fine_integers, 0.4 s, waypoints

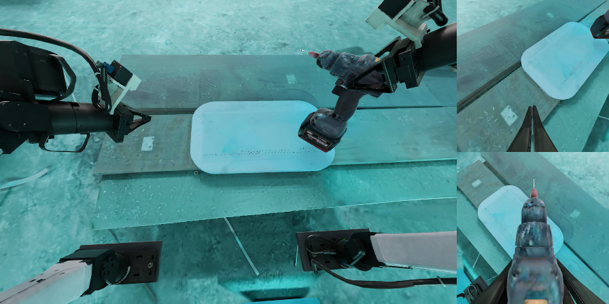R 363 -278 454, 41 43 -80, 73 -69 1, 54. L 346 216 351, 50 -54 -68, -69 -72 7, 0. Camera 87 23 685, 42 -4 -91, -5 -100 2
36266,-27847,45358,-25457,-11012,-8427,5410,34575,21591,35118,24259,-9263,10105,0

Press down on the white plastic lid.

33597,-20293,47632,-21366,-14648,-8863,1306,35578,17385,31353,21776,-11460,10307,0
